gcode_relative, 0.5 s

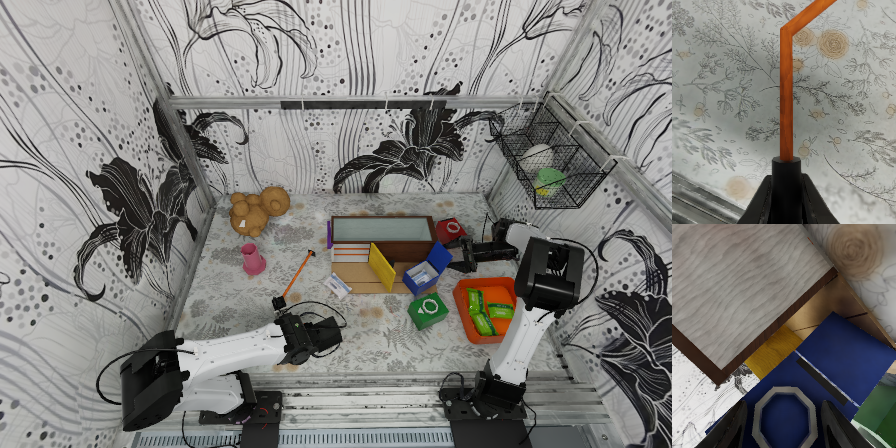R 386 -278 107, 20 86 -47, -69 -22 -69, 55. L 147 189 79, 44 22 -87, 41 -91 -2, 17. Camera -146 69 908, 64 -1 -77, -2 -100 0

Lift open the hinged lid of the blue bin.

T1 G91 G1 X-14.2 Y-21.2 Z10.0 A0.1 B1.1 C1.6 S56.5
T2 G91 G1 X0.0 Y0.0 Z0.0 A0.0 B0.0 C0.0 S0.0
